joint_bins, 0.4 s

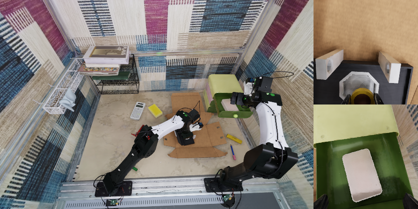R joints -21 86 92 -55 -5 -5, 381 -438 284, 63 -16 -76, -24 -97 0, 93. L joints -55 146 132 -64 5 21, 294 -147 33, 3 -22 -97, -97 -23 2, 26. Camera -109 46 883, 63 0 -78, -3 -100 -3

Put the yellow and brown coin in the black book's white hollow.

128 128 128 128 128 128 255 128 129 119 137 128 128 0
